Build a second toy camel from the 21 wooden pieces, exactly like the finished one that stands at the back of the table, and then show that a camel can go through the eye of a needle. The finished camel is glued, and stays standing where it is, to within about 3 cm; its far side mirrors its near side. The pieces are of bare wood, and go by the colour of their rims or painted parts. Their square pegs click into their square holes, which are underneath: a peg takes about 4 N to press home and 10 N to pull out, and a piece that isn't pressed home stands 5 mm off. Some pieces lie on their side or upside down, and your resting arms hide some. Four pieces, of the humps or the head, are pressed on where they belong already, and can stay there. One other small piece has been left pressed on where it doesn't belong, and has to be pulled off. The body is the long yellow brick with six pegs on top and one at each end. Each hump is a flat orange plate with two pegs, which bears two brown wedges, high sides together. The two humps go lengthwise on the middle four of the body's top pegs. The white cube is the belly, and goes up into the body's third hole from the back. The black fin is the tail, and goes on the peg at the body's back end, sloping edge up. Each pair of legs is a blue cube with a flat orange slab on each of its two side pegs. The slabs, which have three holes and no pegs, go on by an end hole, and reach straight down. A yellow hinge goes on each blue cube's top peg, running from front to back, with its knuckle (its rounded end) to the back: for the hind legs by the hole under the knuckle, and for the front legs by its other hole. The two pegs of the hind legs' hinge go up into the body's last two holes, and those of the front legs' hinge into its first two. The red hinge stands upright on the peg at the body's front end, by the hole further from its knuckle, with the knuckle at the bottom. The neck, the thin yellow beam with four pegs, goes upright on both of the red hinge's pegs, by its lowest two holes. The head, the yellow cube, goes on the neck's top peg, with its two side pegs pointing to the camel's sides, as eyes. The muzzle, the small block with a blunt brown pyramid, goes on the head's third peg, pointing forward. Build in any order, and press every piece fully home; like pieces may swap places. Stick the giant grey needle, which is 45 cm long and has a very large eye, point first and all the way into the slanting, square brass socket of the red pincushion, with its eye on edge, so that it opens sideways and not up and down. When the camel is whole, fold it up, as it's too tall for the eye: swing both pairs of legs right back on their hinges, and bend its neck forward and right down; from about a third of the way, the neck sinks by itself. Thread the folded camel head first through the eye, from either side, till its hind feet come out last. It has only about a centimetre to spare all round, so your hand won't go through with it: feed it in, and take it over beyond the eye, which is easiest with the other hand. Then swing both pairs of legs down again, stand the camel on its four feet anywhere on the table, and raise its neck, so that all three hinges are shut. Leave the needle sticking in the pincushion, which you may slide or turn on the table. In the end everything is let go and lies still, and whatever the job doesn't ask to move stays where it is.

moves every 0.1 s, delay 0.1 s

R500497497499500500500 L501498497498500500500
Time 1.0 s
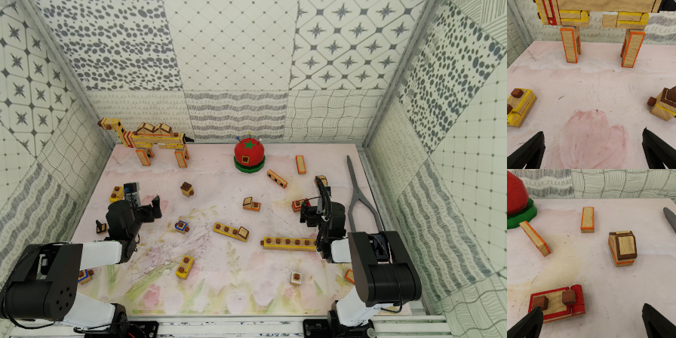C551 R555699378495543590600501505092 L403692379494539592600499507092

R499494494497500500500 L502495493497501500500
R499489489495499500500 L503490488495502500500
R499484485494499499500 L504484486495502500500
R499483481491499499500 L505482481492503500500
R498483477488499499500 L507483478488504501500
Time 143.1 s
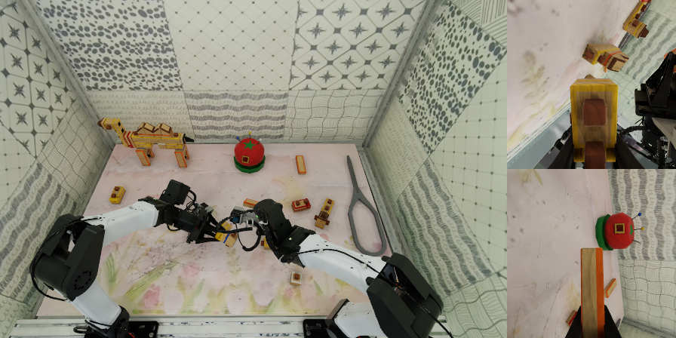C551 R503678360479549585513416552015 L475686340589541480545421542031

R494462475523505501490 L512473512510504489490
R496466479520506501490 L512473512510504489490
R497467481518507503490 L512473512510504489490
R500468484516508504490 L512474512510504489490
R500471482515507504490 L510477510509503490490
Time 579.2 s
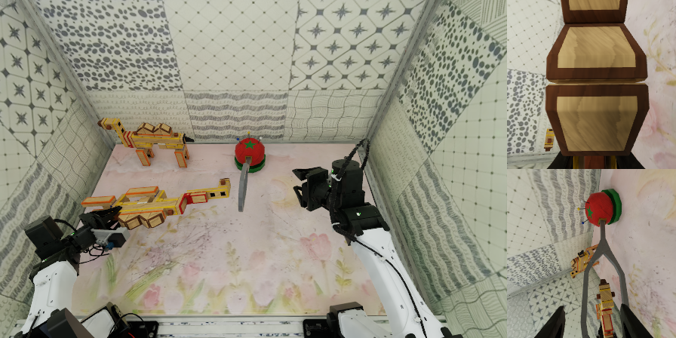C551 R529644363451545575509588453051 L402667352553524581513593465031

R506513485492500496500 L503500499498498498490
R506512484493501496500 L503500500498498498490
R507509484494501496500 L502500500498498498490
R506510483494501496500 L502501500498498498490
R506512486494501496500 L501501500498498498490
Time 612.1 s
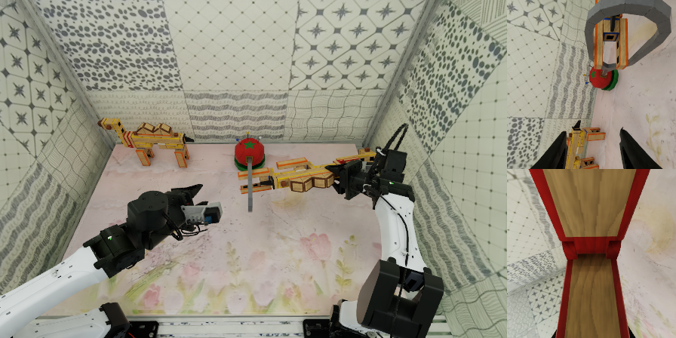C551 R557652376441545567514587453031 L465643352548535580517586452050

R511507492493491510490 L496515497496500506500
R509507491492492510490 L496514497496500506500
R506507490492493510490 L497514497496501505500
R499507487492494510490 L497514497496501506500
R495506486492494511490 L497514497496500506500
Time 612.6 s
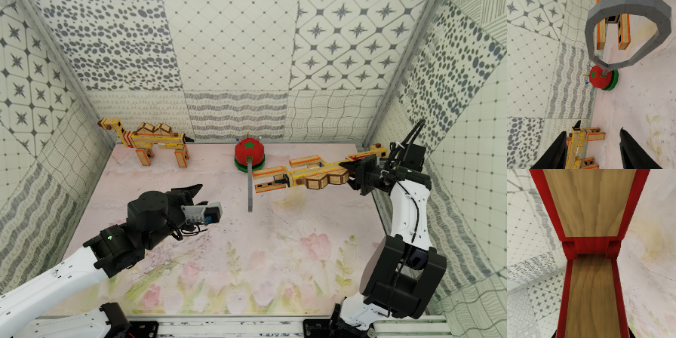C551 R567651379439545565516587454031 L465643352548534581517586453050

R494506487492494512490 L497514497496500506500
R495506488492495512490 L497514497496500506500
R494507488491496512490 L497514497496501505500
R493507488491496513490 L497514497496501505500
R493505489491496513490 L497514497496501505500
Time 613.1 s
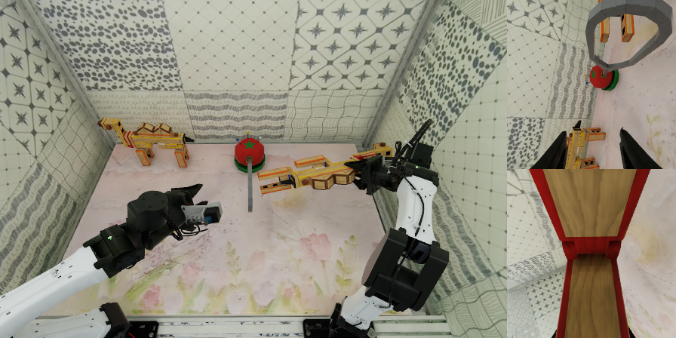C551 R570651379439546565517587454031 L465643352548534581518586453050

R494505489492496513490 L497514497496500506500
R492505488492496513490 L497515497495500506500
R488506487491496513490 L497515497495500506500
R485506487491496513490 L497515497495501506500
R484505487491496514490 L497515496495501506500
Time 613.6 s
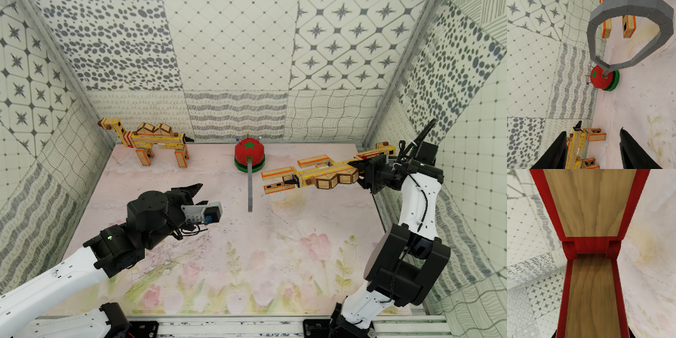C551 R572651379439546564517587455031 L465643352548534581518587453050

R485505487491497514490 L497514497496500506500
R485505488491497514490 L497514497496500506500
R485505488492497514490 L497514497496500506500
R485505488492497514490 L497514497495501505500
R485505488492497513490 L497514497495501505500
R485506488491497513490 L497514497496500506500
R485506488491497513490 L498514496496501506500
R485506488491497513490 L497514496496500506500
R485506488491497513490 L497514497495500505500
R485505488492497513490 L497514497495500505500
R486506488492497513490 L497514497495501505500
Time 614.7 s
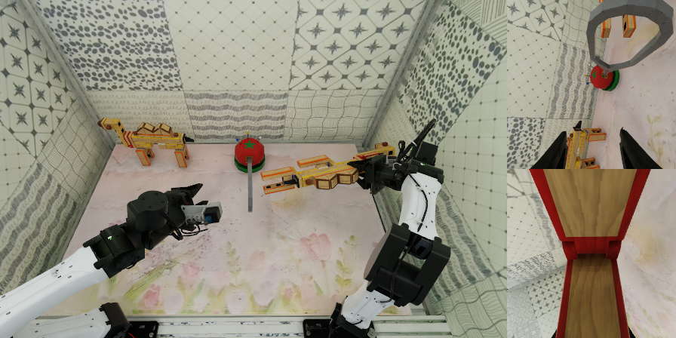C551 R572651379437545563516587454031 L465643352548534581517587453050

R488506490492498511490 L497514497495501505500
R489507491492498510490 L497515497495500505500
R490507491493498509490 L498514496495501505500
R490507491493499509490 L497514496496500505500
R490506491493499508490 L497514497495500505500
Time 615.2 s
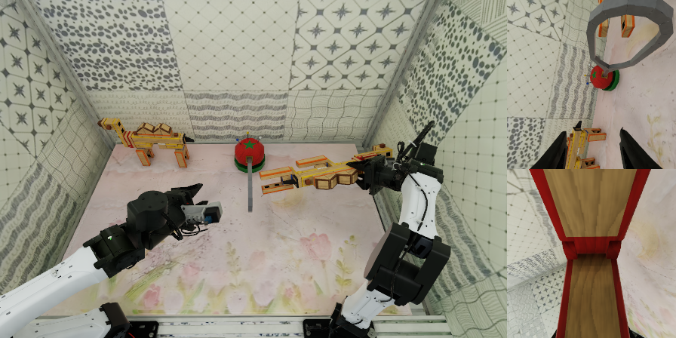C551 R571651378436544563514587453031 L465643352548534581517587453050

R490505491493499508490 L497514497495500505500
R491506491493499508490 L497514497495500505500
R491505491493498508490 L497514497495500505500
R490506491493498508490 L497514497495500505500
R491505491493499508490 L497514497495500505500
R491504492494499508490 L497514497495500505500
R491504492494499508490 L497513497496500505500
R491504492495499508490 L498510498497500504500
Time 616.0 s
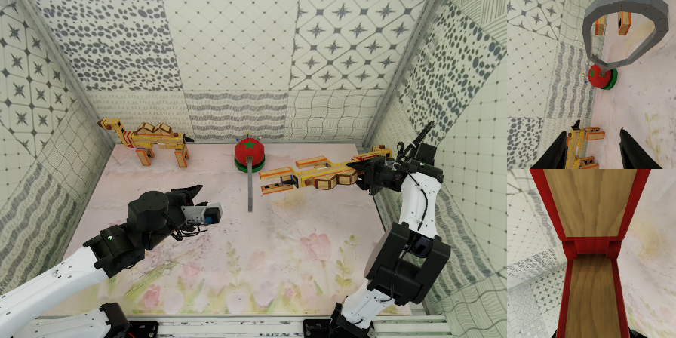C551 R571652378435544562514587452031 L464645351547537580515586451050

R491504492495498507490 L499506499498500503500
R491504492494498507490 L499504499
R491504492494499508490 L500503499
R491504492494499508490 L500502500
R491504492494499508490
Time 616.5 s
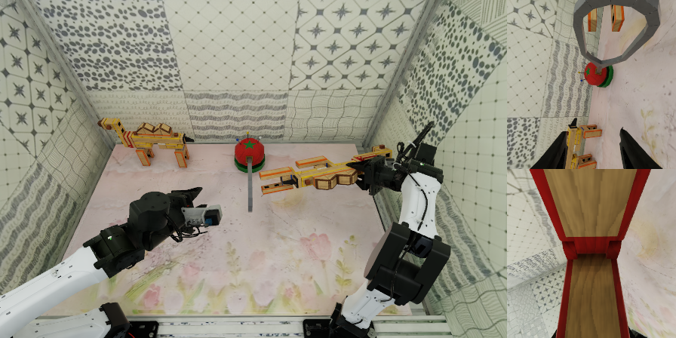C551 R571652378435544562514587453031 L464646351547539579514585450050

R491504492495498507490
R491494493497499506490 L500497496499499501500
R492483494500499504490 L500492491498497500500
R492468495504499502490 L499483485497495500500
R492455496507499499490 L496477481497492499500
R490445495509499498490 L492472476497489499508
